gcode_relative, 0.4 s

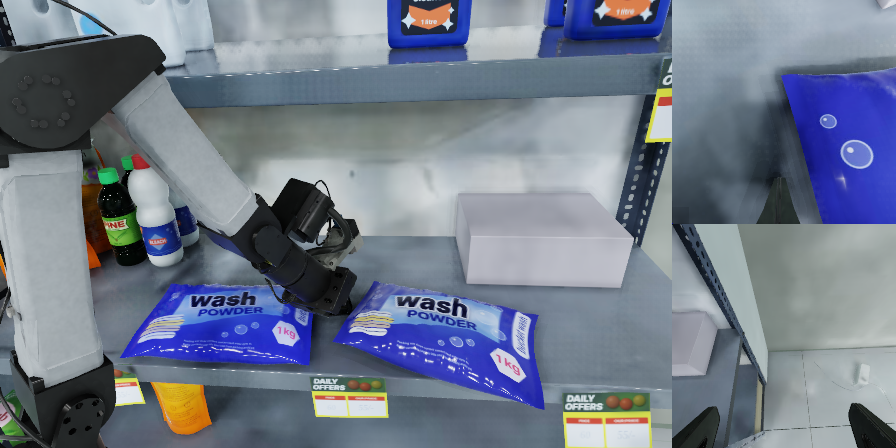R 271 -597 318, 84 -2 -54, -3 -100 -1, 92. L 310 77 14, 43 -44 -79, -51 -84 19, 0. Camera -242 -2 440, 88 14 -45, 13 -99 -6

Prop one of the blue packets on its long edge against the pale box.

T2 G91 G1 X-4.2 Y-20.5 Z-0.2 A0.0 B-0.2 C-0.4 S0.0
